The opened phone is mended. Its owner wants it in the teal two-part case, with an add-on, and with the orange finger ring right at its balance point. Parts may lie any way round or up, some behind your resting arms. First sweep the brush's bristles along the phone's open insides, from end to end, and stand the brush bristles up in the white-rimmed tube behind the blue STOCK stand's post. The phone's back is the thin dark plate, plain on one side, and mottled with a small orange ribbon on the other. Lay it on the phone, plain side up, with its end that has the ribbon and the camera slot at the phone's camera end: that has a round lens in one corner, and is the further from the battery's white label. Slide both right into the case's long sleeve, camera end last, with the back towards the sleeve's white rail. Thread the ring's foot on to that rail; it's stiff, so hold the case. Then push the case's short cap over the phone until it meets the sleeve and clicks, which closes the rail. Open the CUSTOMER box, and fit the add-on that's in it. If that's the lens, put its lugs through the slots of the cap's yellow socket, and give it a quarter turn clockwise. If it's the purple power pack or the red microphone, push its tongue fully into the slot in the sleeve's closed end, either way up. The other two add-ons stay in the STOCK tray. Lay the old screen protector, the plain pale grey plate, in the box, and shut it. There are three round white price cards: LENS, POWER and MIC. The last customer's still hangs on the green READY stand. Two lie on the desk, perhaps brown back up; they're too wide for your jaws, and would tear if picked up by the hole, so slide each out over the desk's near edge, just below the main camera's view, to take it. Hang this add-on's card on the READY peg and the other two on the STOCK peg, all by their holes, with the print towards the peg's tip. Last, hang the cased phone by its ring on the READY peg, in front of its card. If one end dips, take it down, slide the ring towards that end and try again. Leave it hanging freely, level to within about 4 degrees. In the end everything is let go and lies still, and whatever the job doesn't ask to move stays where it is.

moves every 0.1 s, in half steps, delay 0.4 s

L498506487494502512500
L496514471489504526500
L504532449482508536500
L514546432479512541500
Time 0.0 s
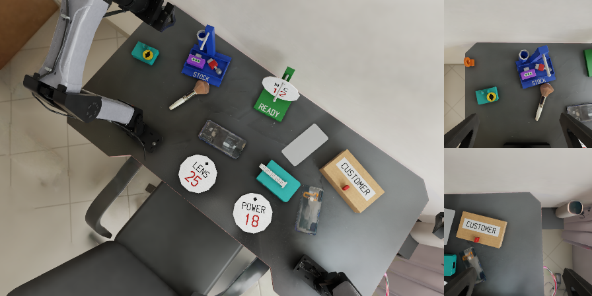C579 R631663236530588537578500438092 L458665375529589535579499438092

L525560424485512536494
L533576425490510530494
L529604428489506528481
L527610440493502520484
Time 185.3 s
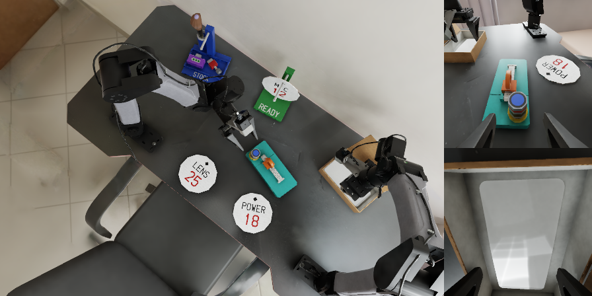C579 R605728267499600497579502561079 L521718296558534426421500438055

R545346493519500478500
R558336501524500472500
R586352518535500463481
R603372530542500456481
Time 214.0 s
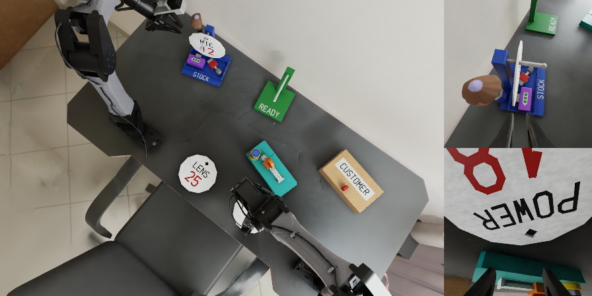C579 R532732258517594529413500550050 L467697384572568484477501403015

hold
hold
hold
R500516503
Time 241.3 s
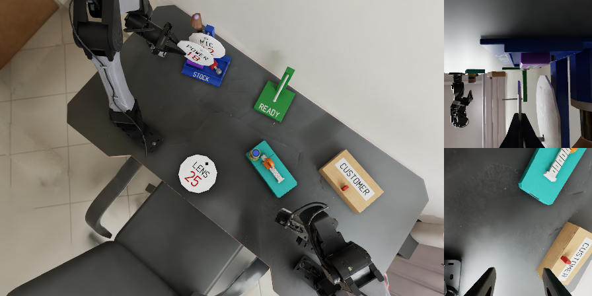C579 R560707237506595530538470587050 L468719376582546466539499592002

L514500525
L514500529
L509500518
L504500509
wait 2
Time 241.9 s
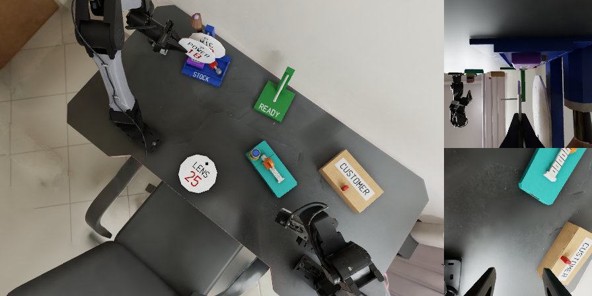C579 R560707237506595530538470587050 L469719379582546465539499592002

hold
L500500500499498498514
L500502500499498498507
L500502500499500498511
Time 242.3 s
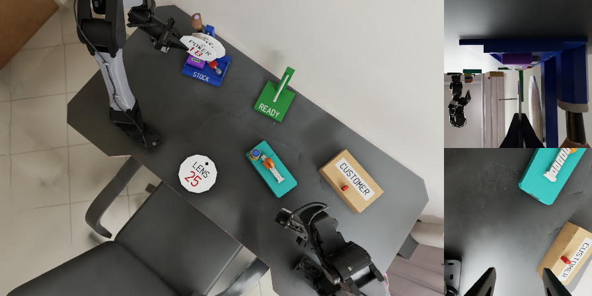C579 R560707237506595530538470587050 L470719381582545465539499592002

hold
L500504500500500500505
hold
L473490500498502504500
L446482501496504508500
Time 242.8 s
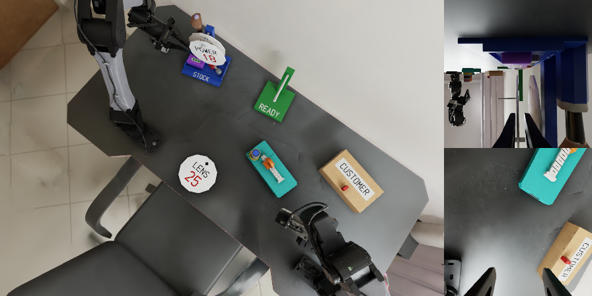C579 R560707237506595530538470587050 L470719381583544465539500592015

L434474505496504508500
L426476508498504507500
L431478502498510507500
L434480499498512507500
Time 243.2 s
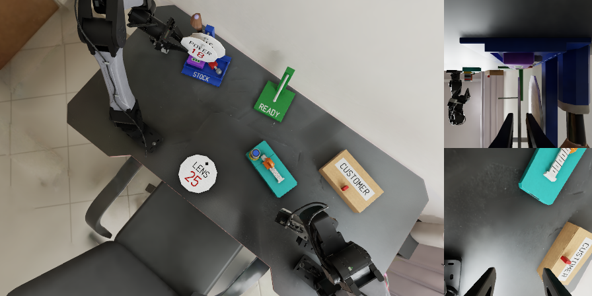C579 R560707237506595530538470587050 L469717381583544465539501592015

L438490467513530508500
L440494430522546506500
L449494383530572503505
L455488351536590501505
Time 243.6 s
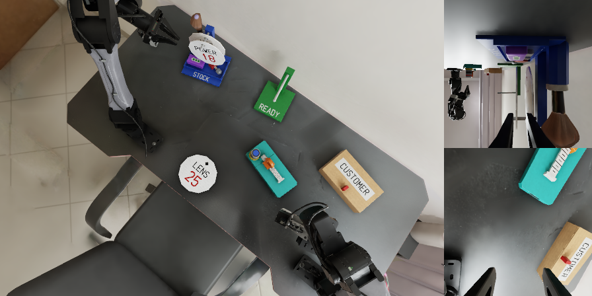C579 R560707237506595530538470587050 L460714385583545467537500593015

L458474339541600494506
L458466341546604491500
L462470351545608486505
L463478358545608483500
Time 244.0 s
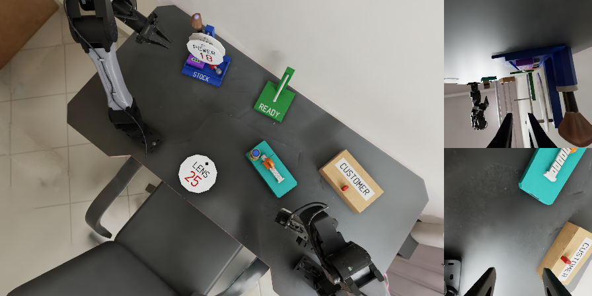C579 R560707237506595530538470587050 L453718379574553459557483580020

L469480363544608482505
L472482366543606480500
L477484377542606479505
L480488384540604477500
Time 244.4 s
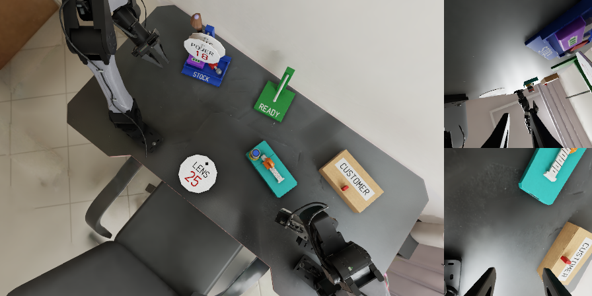C579 R560707237506595530538470587050 L451716360554564445584461538026

L485494394538604474505
L490498400540604473500
L495502411538602471505
L501506419540602470500
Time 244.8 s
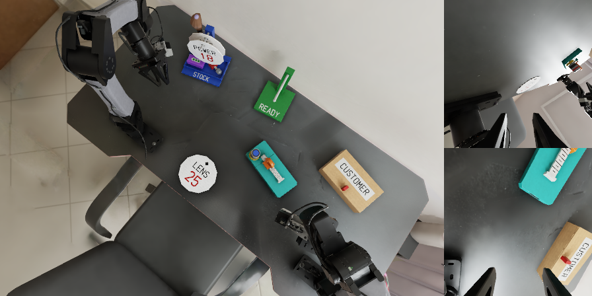C579 R560707237506595530538470587050 L452714342532572438584448484032

L508510431539600468505
L515516441539598465500
L532514456540596460505
L548512464542594456500
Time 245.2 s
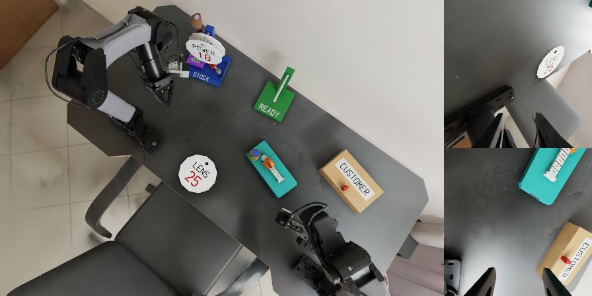C579 R560707237506595530538470587050 L454712325511578439553443437038

L556518468539594455505
L564520472536594455500
L575520476534594452500
L580520477531594452500
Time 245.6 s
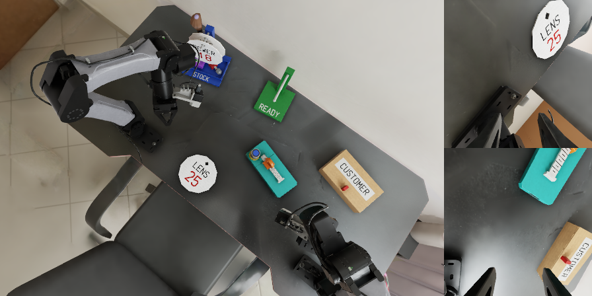C579 R560707237506595530538470587050 L456711313495584446510447416043

L584524479529596453500
L590524480527598450500
L594526482524600449500
L598528484524602449500
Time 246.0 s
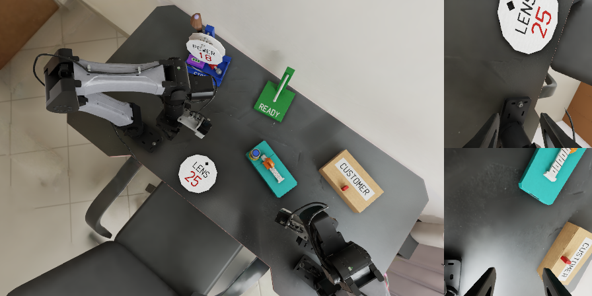C579 R560707237506595530538470587050 L462714302483591463454459421047

L599530485523604450500
L600532487520606450500
L598532491517602452500
L596532495516598455500
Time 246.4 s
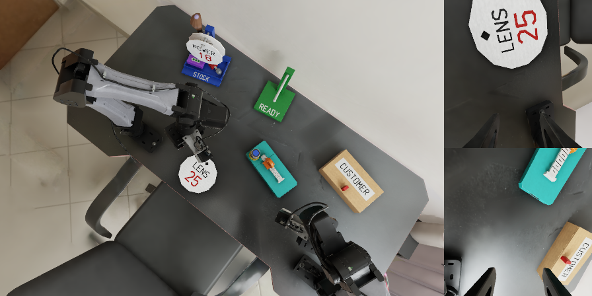C579 R560707237506595530538470587050 L468717296481595477420471447047

L583534500515586461500
L572536503513578465500
L565532506512568469500
L557534509511562472500
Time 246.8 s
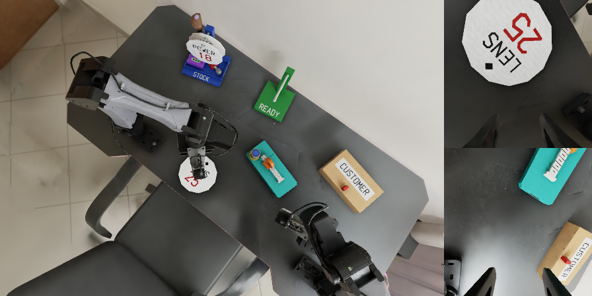C579 R560707237506595530538470587050 L476723292485598490402484491047

L547532509512556476500
L539530505510552480500
L536518501507536482500
L530508497501522484500
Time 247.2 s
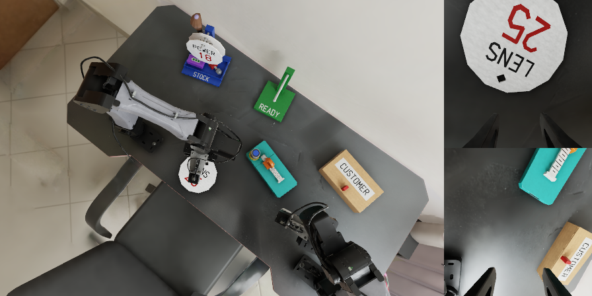C579 R560707237506595530538470587050 L483728291492600497405493529047

L526504501502512486500
L524504502502508486500
L524504502502506486500
L524504502502506486500
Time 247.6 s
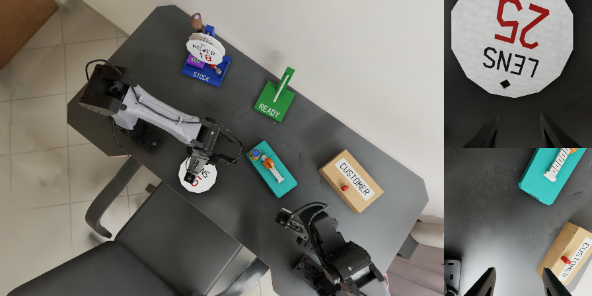C579 R560707237506595530538470587050 L484731291494600499411495545047

L524502502502506486500
L524502502502506486500
L521502504503504488500
L516502505504502489500
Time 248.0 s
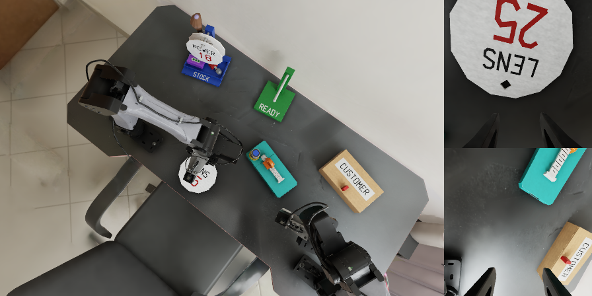C579 R560707237506595530538470587050 L484731291494600499412495547047

L509500506504502492500
L505498504
L504496502
L503494500
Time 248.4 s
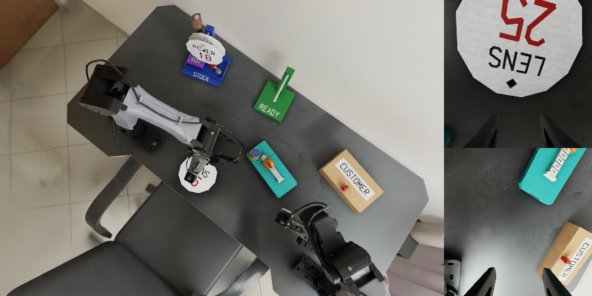C579 R560707237506595530538470587050 L487732291498600499413499548047

L500494500
L499494498
L500494497
L499496498
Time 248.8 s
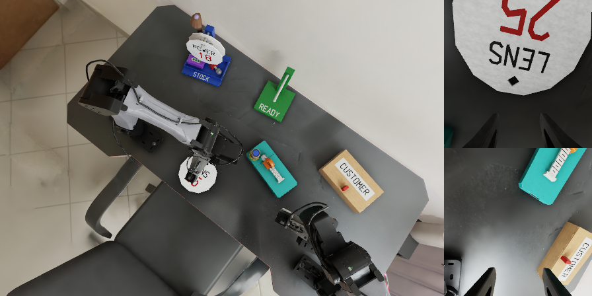C579 R560707237506595530538470587050 L487732291500600501413500549047

hold
hold
hold
hold
hold
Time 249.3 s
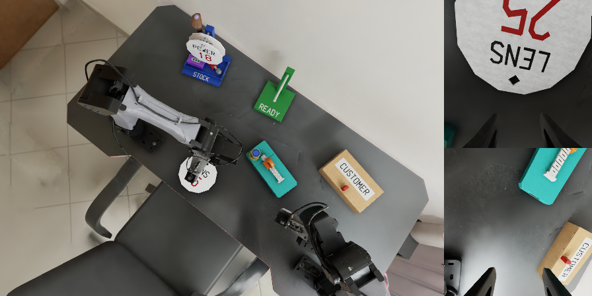C579 R560707237506595530538470587050 L488732291501600501413501549047

L500516500
L503532500497500500500
L503538500
L503536500498500501500
L506530498
L506530498
L500532500
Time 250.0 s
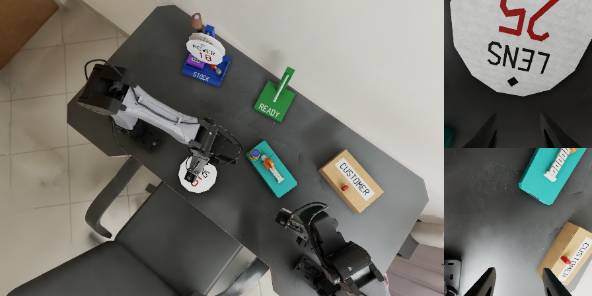C579 R560707237506595530538470587050 L487734291501600500413501549047

L496534501500500507500
L496530501500500507500
L498524501502500506500
L498522501
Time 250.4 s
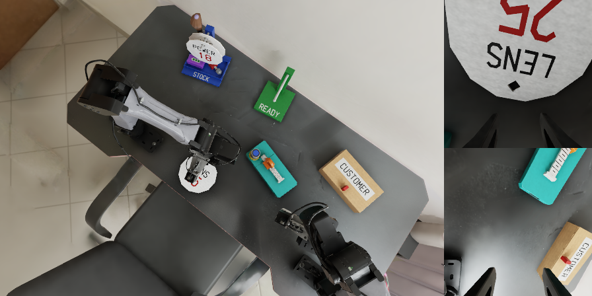C579 R560707237506595530538470587050 L488735291503600500413503549047

L498520501
L497520502502498506500
L497520502500498507500
L497516502
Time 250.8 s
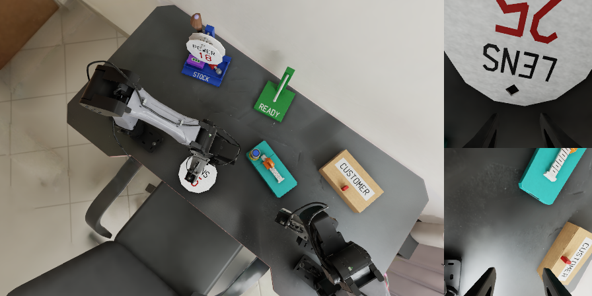C579 R560707237506595530538470587050 L487737291503600500413502549047

L498508501
hold
hold
hold
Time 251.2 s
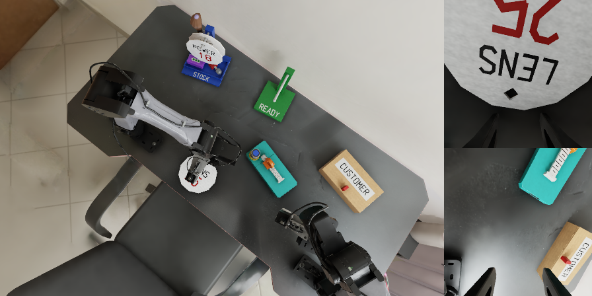C579 R560707237506595530538470587050 L487739291501600501413500549047

L490496483498498497500
L482490469496496495500
L469488458496496495500
L459490453495496496500
L458488454494494499500
L459486456494492499500
L462490456494492499500
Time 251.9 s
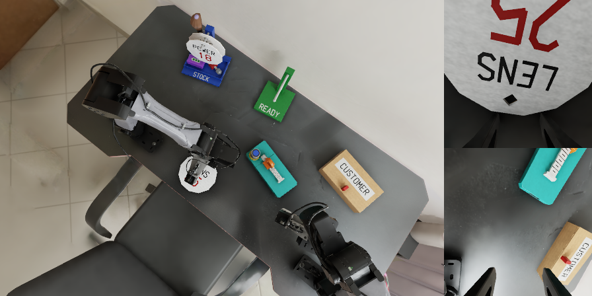C579 R560707237506595530538470587050 L485739289501600501414500550047

L464494462493492500500
L472496469493492500500
L475500474493492500500
L474502475494494502500
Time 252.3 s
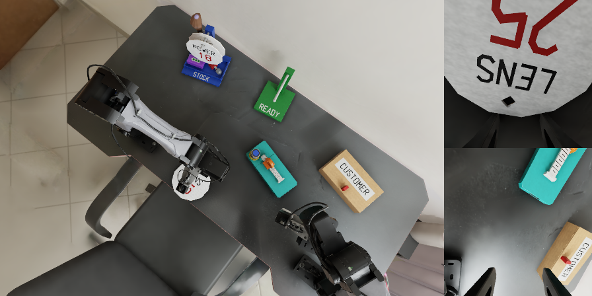C579 R560707237506595530538470587050 L479739282502600502414501551047

L472502476492494503500
L472502476494496505500
L470500477494496505500
L474496482493496508500
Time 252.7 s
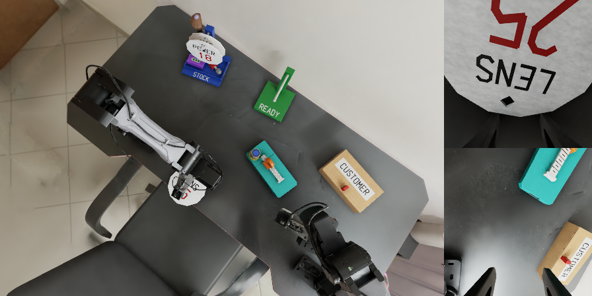C579 R560707237506595530538470587050 L477739279503600502413502550047

L475498486494498509500
L477500492496498511500
L480500493497500510500
L480500493497500510500
